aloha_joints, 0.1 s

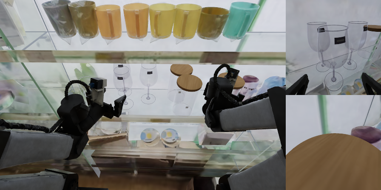R joints 4 84 25 43 40 10, 372 -317 105, 77 -60 -21, -61 -79 1, 89. L joints -9 69 8 55 15 1, 322 135 119, 91 -41 -9, -41 -91 0, 93. Camera -88 0 513, 72 4 -69, 4 -100 -1
[-0.149, 1.204, 0.146, 0.968, 0.269, 0.021, 1.00, 0.065, 1.475, 0.442, 0.753, 0.704, 0.175, 0.95]

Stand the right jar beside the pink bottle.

[-0.149, 1.204, 0.146, 0.968, 0.269, 0.021, 1.00, 0.064, 1.462, 0.449, 0.784, 0.737, 0.180, 0.82]
